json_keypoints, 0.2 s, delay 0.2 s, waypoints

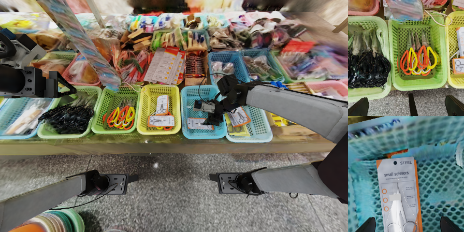R 300 -173 88, 7 40 -91, 99 -14 2, 75. L 277 353 328, 47 -2 -88, -2 -100 2, 92. Camera 54 -11 575, 46 0 -89, -1 -100 -1
{"right": {"points": [290.6, -220.9, 197.8, 252.4, -165.9, 87.4, 346.6, -179.6, 89.0]}, "left": {"points": [220.9, 355.2, 434.6, 275.8, 296.5, 329.3, 277.8, 408.6, 327.6]}}

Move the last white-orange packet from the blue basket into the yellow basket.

{"right": {"points": [285.4, -232.2, 179.5, 242.3, -175.6, 72.0, 336.6, -181.8, 72.5]}, "left": {"points": [220.8, 355.1, 434.8, 275.9, 296.4, 329.6, 277.9, 408.6, 327.8]}}
